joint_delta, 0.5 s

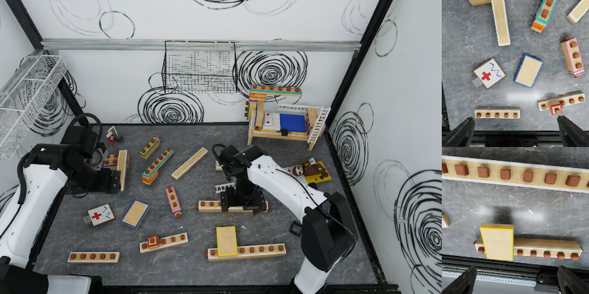R joints 34 97 82 -79 -7 30, 227 -125 140, -12 5 -99, 7 -100 -5, 85. L joints -4 78 82 -79 -2 -5, 265 291 227, 26 0 -97, 0 -100 0, 90. Camera -131 -49 897, 64 -2 -77, -1 -100 1

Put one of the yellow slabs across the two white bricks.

R602561452545472599499
